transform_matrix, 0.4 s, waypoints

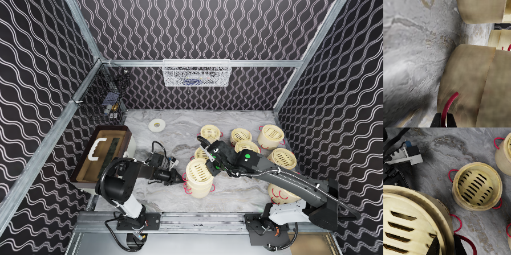R 214 -26 208, 42 38 -83, 64 -77 -3, 15. L 194 104 27, -6 -88 -47, -1 -47 88, 7. Camera -115 57 895, 62 0 -79, 0 -100 0
right matrix: 0.647 0.638 0.418 0.214 0.514 -0.770 0.379 -0.026 0.563 -0.031 -0.826 0.208; gripper: 0.015
left matrix: 0.998 -0.013 -0.058 0.194 -0.057 -0.475 -0.878 0.104 -0.016 0.880 -0.475 0.027; gripper: 0.007

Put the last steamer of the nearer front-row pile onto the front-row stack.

right matrix: 0.656 0.638 0.404 0.214 0.522 -0.769 0.369 -0.026 0.546 -0.031 -0.837 0.200; gripper: 0.000
left matrix: 0.998 -0.014 -0.057 0.195 -0.057 -0.474 -0.879 0.104 -0.015 0.880 -0.474 0.027; gripper: 0.005
